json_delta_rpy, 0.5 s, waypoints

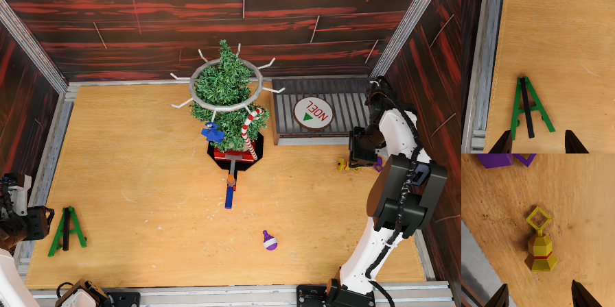R 393 -409 78, 3 9 -100, -98 20 -1, 55. L 199 413 207, 57 4 -82, 7 -100 0, 42. Camera -20 -46 924, 46 0 -89, -2 -100 -2

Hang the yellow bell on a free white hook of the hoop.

{"right": {"position": {"x": -1.6, "y": -1.6, "z": -54.2}, "rotation": {"roll": -0.2, "pitch": -0.2, "yaw": 0.9}, "grip": 0.68}, "left": {"rotation": {"roll": 0.0, "pitch": 0.0, "yaw": 0.1}, "grip": 0.45}}
